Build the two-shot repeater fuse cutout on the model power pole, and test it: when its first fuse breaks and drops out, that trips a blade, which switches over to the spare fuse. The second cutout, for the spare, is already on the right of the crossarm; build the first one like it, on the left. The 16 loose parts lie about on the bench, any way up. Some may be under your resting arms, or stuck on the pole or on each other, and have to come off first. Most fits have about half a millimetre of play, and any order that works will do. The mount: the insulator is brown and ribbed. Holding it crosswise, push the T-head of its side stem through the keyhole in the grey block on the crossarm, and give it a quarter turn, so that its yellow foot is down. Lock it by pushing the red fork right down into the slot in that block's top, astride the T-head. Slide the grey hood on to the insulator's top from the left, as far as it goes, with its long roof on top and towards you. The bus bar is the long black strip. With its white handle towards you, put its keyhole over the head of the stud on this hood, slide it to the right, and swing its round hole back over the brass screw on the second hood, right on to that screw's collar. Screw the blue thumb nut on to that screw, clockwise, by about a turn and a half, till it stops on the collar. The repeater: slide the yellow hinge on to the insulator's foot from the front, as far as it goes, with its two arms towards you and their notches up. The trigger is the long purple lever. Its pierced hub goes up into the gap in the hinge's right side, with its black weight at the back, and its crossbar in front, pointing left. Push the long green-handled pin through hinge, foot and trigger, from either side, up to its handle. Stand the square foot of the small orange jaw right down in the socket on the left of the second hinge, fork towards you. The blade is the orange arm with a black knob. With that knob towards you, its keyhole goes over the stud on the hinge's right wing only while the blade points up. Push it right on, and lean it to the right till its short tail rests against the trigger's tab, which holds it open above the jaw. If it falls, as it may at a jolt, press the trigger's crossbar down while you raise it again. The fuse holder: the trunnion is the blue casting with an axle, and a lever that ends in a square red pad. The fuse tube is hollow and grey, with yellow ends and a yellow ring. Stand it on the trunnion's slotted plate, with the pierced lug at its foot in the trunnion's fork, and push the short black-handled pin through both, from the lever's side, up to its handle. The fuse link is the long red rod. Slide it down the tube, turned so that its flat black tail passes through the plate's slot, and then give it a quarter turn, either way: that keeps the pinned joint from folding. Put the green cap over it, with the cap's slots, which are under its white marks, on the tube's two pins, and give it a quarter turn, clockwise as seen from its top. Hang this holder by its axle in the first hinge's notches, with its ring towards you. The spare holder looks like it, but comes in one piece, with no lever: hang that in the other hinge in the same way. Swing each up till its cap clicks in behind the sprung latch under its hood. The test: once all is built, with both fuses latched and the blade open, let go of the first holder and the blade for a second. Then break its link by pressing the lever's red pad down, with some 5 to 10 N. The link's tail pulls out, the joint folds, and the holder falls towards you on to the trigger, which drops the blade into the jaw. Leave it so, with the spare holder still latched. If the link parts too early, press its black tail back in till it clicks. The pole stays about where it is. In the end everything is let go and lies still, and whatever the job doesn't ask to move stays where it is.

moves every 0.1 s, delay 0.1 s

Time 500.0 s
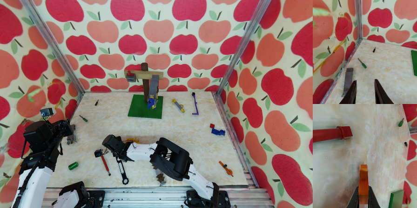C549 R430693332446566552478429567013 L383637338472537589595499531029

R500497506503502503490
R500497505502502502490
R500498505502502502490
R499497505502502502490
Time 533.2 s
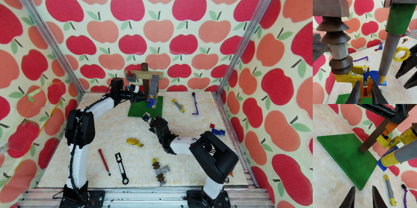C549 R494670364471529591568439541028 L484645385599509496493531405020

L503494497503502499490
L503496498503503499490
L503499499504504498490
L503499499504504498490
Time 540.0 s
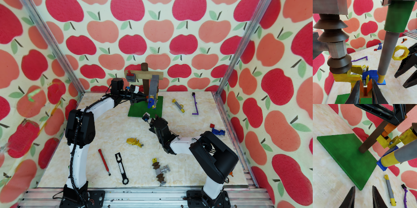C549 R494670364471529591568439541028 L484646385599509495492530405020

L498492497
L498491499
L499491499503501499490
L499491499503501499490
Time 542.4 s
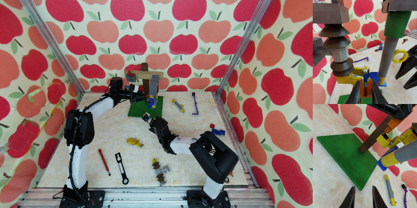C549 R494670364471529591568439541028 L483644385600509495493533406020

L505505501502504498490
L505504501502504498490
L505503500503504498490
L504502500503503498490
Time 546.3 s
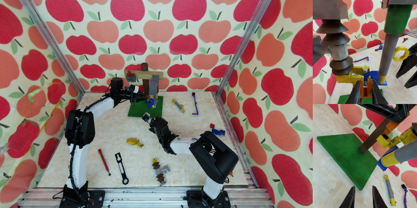C549 R494670364471529591568439541028 L483645385600508495493534406020

L504502498501503499490
L504503498501503499490
L504504498501503499490
L503500497501504499490
L502496495500504499490
L497493495500503499490
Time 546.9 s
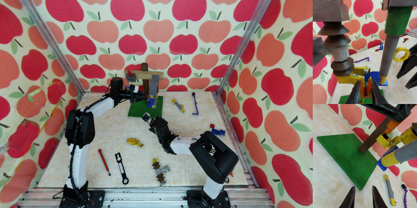C549 R494670364471529591568439541028 L483645385600508495492533406020

L493489496501503499490
L490485496503503499490
L489481494504503499490
L487475495505503498490
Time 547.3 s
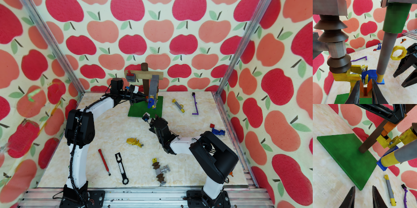C549 R494670364471529591568439541028 L482646384599510494492530405020

L488472493505503497490
L492471493506503497490
L495472493507503497490
L497475493507503497490
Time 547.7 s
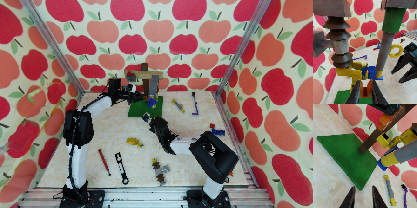C549 R494670364471529591568439541028 L479645384599510495492529405020

L498477494506503497490
L498478494506503497490
L498478494506503497490
L498478494506503497490
L498478494506503497490
L498478494506503497490
L498478494506503497490
L499480495506503498490
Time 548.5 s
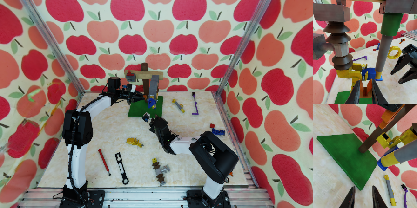C549 R494670364471529591568439541028 L479643383599509494491530405020

L499486497505502498490
L500493499503501499490
hold
hold
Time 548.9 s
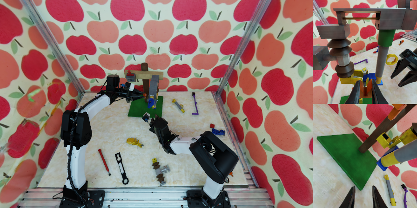C549 R494670364471529591568439541028 L479639383599508492490534407020

hold
L505504501
L510507501
L510508501499501500490
L511512502
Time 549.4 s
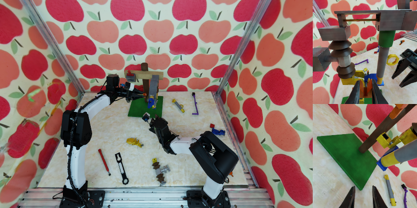C549 R494670364471529591568439541028 L479638383599507492490537407020

L513515503
L514518503497500501490
L512519504497500501490
L510523506496499502490
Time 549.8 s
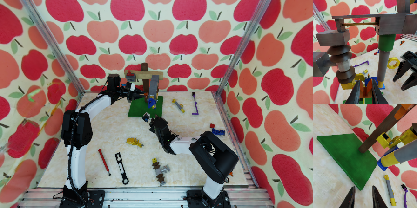C549 R494670364471529591568439541028 L482637382599506491489538408020

L509527508495498502490
L510530509495498502490
L510531509495498502490
L509532509494498503490
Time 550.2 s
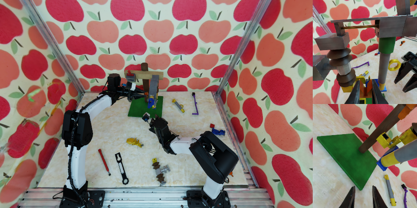C549 R494670364471529591568439541028 L482636382599506491489540409020

L508531508493498503490
L507530508493498503490
L507528508494498503490
L507528508494498503490
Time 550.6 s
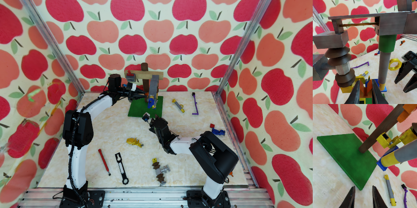C549 R494670364471529591568439541028 L483637382599506490489540409020

L507528508494498503490
L507527508494498503490
L507527508494498503490
L506523507495498502490
L504516506497498502490
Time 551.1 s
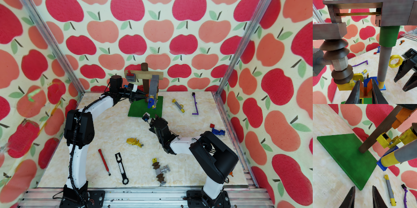C549 R494670364471529591568439541028 L483641383599506490489537408020

L503513505498498501490
L503513505498498501490
L503513505498498501490
L503514504497498502490
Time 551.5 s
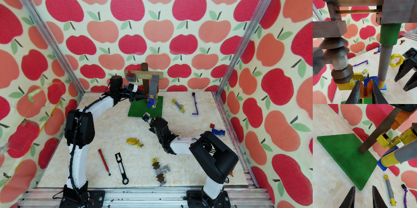C549 R494670364471529591568439541028 L484641383599506491489537408020

L503514504497498502490
L503514503496499502490
L503514503497499501490
L503513502497499501490
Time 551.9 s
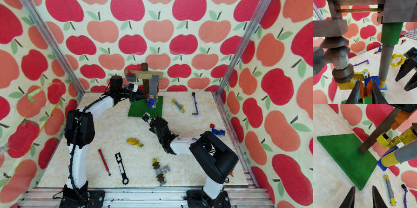C549 R494670364471529591568439541028 L484641384599507492490537408020

L503513503
L503513502497499501490
L503513502497499501490
L503513502497499501490
